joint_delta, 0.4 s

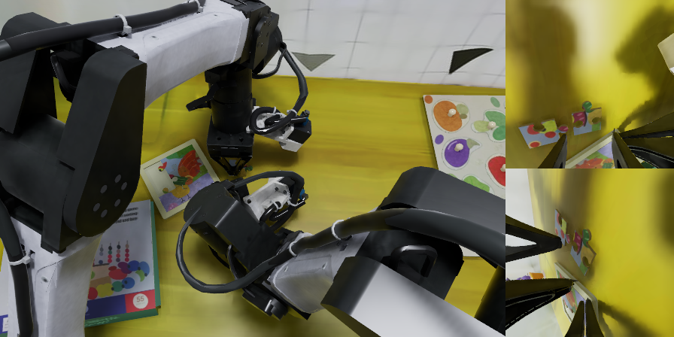R joints 56 111 35 35 24 109, 289 71 14, 73 35 -58, -52 -25 -81, 0. L joints -26 130 100 -73 6 65, 335 46 27, -24 0 -97, -97 0 24, 39. Camera 60 -2 579, 42 3 -91, 4 -100 -1

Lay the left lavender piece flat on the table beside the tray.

R501496504478500501500 L540369355570481423516
